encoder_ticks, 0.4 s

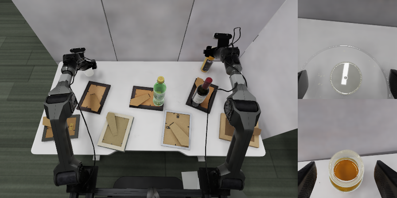R joints -2 137 -125 -5 39 5, 637 -343 171, 72 -4 -69, -6 -100 0, 69. L joints 7 142 -125 0 47 1, 599 394 59, 45 7 -89, 15 -99 0, 97. Camera 3 -5 848, 44 2 -90, 3 -100 -1
2027,3601,629,1989,2497,2103,69,2127,3669,628,2043,2580,2058,97

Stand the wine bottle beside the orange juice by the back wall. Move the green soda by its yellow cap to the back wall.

2028,3534,713,1985,2480,2108,70,2128,3609,689,2042,2578,2059,98
